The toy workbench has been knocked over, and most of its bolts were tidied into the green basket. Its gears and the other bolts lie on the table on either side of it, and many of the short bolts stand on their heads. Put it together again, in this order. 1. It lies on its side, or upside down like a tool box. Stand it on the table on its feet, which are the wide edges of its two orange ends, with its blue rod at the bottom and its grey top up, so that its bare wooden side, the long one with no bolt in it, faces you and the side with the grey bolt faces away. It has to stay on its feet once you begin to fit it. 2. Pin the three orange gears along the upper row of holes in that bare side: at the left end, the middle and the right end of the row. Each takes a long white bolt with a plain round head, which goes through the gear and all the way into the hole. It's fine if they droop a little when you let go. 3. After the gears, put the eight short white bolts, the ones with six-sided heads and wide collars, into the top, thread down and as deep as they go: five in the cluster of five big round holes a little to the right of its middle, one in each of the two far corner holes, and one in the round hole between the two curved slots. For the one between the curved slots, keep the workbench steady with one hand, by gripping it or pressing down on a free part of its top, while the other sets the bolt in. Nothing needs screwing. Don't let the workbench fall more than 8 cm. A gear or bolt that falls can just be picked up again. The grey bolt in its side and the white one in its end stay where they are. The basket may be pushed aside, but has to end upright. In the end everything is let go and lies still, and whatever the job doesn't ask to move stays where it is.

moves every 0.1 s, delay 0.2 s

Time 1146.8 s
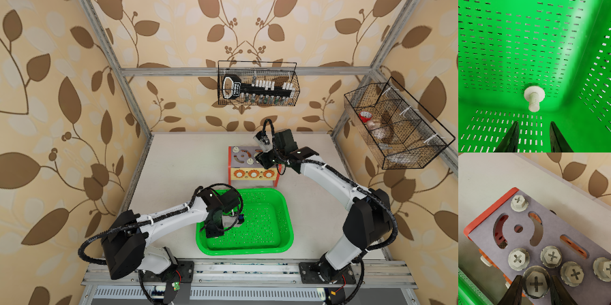C551 R534671382455570555578501562030 L486704311499600499516500401034

R499494502 L500517500
R499494502 L499517499
R499495502 L499516499
R499496502 L499516499
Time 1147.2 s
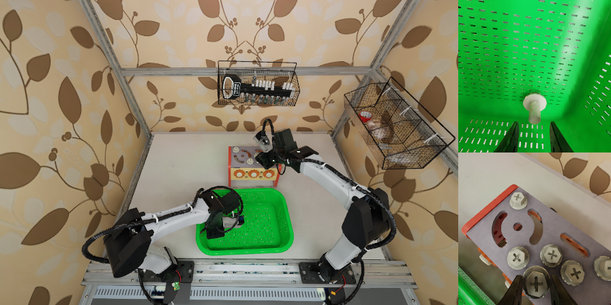C551 R535671382456571554578501562030 L487707312499600500516500401034

R499498501 L499516499
L499514498
L498510498
L498508498
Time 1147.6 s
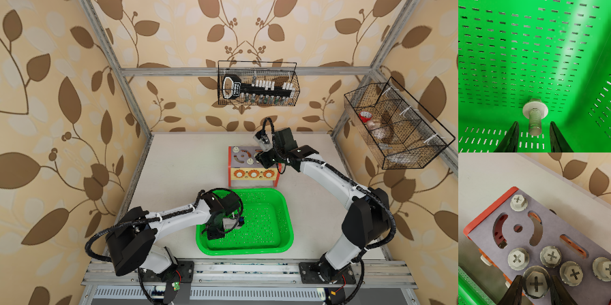C551 R534670382455571554578501562030 L487710312499600500516500401034

L497507498
L497507497
L496507497
L497505497
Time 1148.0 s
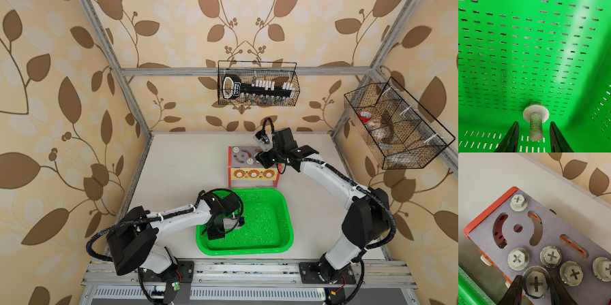C551 R534670382455571554578501562030 L487711312500600500516500401034

L499503499
hold
hold
hold
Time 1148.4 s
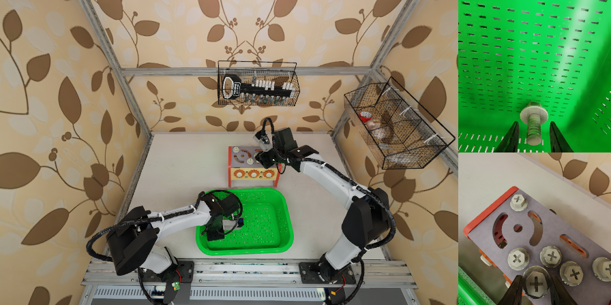C551 R534670382455571554578501562030 L487713311499600500516500401034

hold
hold
R500499502 L499500500500500500466
R500499503 L499500500500500500466
R499501502 L499500500500500500487
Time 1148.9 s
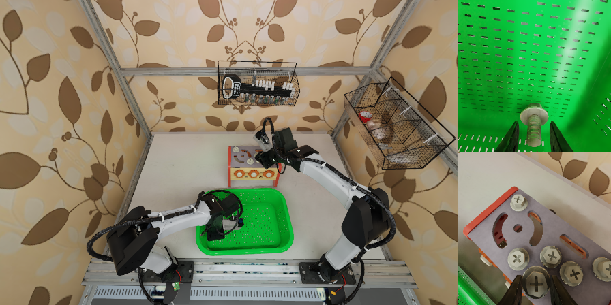C551 R534670382455571554578501562030 L487713311499600500516500401024

R500504501 L500499499500500500489
R500506500 L500499499500500500489
R500508500 L500499500500500500489
R501508500
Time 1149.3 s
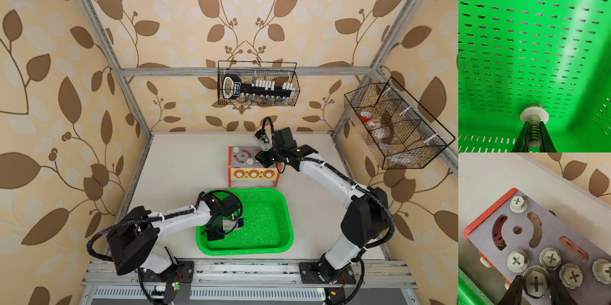C551 R534670383455571555578501562030 L487713311499600500515500401012

R501508500
R501509499
R501509499
R501510499
R501507499
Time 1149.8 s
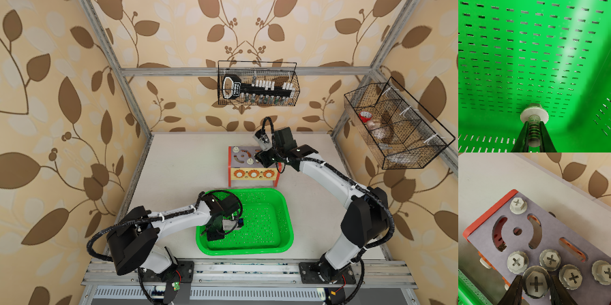C551 R534670383455570555578501562030 L487713311499600500515500401012

R501504500
R501504500
R501504499
R502504499
